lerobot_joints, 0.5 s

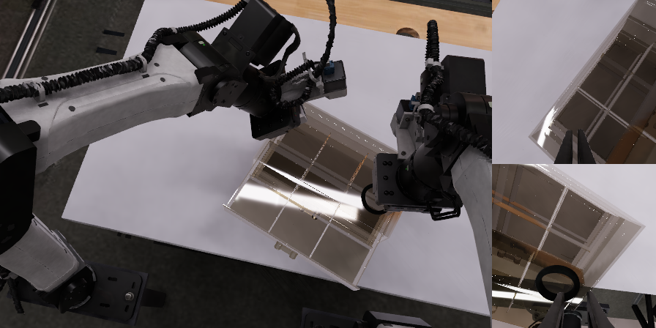R joints 4 76 59 -73 0 -4, 207 -216 133, 1 1 -100, 14 -99 0, 23. L joints -35 99 67 -25 22 32, 313 -63 119, 19 -59 -78, -96 -30 -1, 5. Camera 14 -40 709, 33 7 -94, 20 -98 0
{"right_j1.pos": 3.8, "right_j2.pos": 75.5, "right_j3.pos": 58.9, "right_j4.pos": -73.1, "right_j5.pos": -0.3, "right_j6.pos": -4.2, "right_grip.pos": 24, "left_j1.pos": -34.8, "left_j2.pos": 99.1, "left_j3.pos": 67.0, "left_j4.pos": -25.3, "left_j5.pos": 22.1, "left_j6.pos": 31.8, "left_grip.pos": 6}

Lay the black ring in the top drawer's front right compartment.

{"right_j1.pos": 3.7, "right_j2.pos": 75.7, "right_j3.pos": 56.3, "right_j4.pos": -69.3, "right_j5.pos": -0.2, "right_j6.pos": -4.3, "right_grip.pos": 23, "left_j1.pos": -34.6, "left_j2.pos": 99.6, "left_j3.pos": 66.8, "left_j4.pos": -27.8, "left_j5.pos": 20.9, "left_j6.pos": 31.7, "left_grip.pos": 7}
